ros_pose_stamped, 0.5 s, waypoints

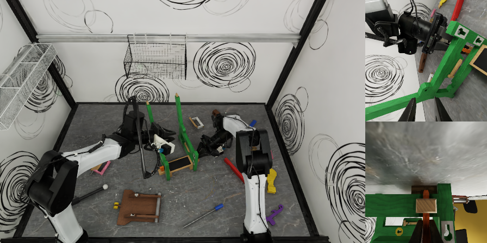R 365 -131 62, -27 70 -66, -93 -36 0, 7. L 389 -18 184, 33 -86 -39, -46 21 -86, 26. Camera -125 -53 897, 64 -1 -77, -1 -100 1
right_pose: {position: {x: 0.3650, y: -0.1314, z: 0.0622}, orientation: {x: -0.751, y: 0.513, z: 0.342, w: 0.235}}
right_gripper: {position: 0.0072}
left_pose: {position: {x: 0.3889, y: -0.0184, z: 0.1844}, orientation: {x: -0.297, y: 0.779, z: -0.553, w: 0.003}}
left_gripper: {position: 0.0256}

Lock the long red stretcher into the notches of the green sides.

right_pose: {position: {x: 0.3682, y: -0.1315, z: 0.0651}, orientation: {x: -0.756, y: 0.511, z: 0.337, w: 0.233}}
right_gripper: {position: 0.0264}
left_pose: {position: {x: 0.3889, y: -0.0183, z: 0.1845}, orientation: {x: -0.298, y: 0.778, z: -0.552, w: 0.003}}
left_gripper: {position: 0.0262}
